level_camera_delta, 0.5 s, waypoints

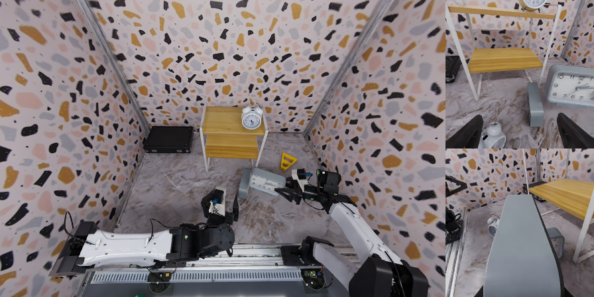R 253 599 294, -92 21 34, 38 14 92, 42. L 18 541 227, 29 18 94, 96 -10 -28, 84. Camera 791, 1 77 64, 100 -2 0

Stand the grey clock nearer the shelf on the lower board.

R591446623505527499484 L578629537500502499501
